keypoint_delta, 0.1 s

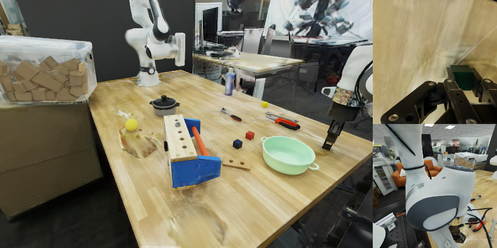R 523 407 556, 0 100 0, -68 0 -73, 25. Camera 426, -1 49 87, 100 1 0

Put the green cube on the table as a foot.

R471464511484501480518501517
